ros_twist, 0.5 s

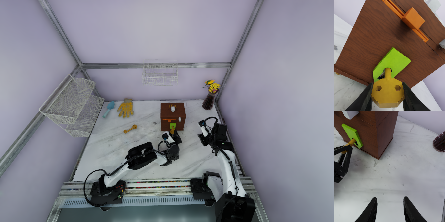R 277 -293 171, 67 23 -70, 45 -88 15, 39. L 343 -109 85, 100 -1 0, -1 -79 61, 42. Camera -109 -49 904, 63 -2 -78, -3 -100 0

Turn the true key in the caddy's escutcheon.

right_twist: {linear: {x: 0.000, y: 0.000, z: 0.000}, angular: {x: 0.00, y: 0.00, z: 0.00}}
right_gripper: {position: 0.040}
left_twist: {linear: {x: -0.002, y: -0.001, z: 0.000}, angular: {x: 1.56, y: -0.01, z: 0.00}}
left_gripper: {position: 0.038}
